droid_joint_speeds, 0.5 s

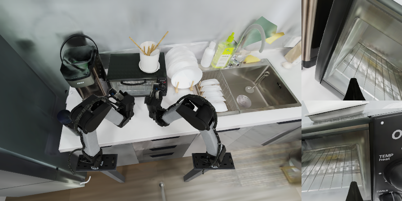R joints 53 122 56 55 51 18, 397 6 123, 99 3 -12, 1 -99 -16, 0. L joints -36 107 32 58 -55 -42, 390 201 113, 92 35 -17, 38 -79 47, 0. Camera -181 11 899, 54 1 -84, -1 -100 -1

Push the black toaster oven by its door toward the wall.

[0.01, 0.04, 0.08, -0.09, 0.03, 0.02, 1.00, 0.07, 0.03, 0.06, 0.02, 0.07, 0.04, 1.00]
